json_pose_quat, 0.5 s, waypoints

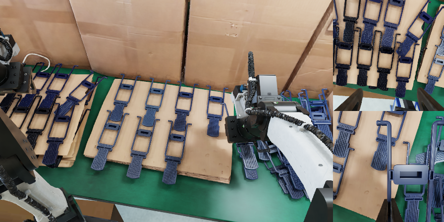R 301 -157 112, 38 20 -90, 28 -96 -9, 5. L 261 422 230, 32 7 -94, 23 -97 1, 76. Camera -111 -32 728, 59 10 -80, 16 -99 0
{"right": {"position": [0.301, -0.157, 0.112], "rotation": [0.076, -0.966, -0.129, -0.209], "gripper": 0.005}, "left": {"position": [0.261, 0.422, 0.230], "rotation": [0.015, -0.979, -0.115, -0.166], "gripper": 0.076}}

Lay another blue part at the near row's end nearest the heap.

{"right": {"position": [0.259, -0.082, 0.070], "rotation": [0.002, -0.984, 0.005, -0.175], "gripper": 0.000}, "left": {"rotation": [0.014, -0.979, -0.114, -0.167]}}
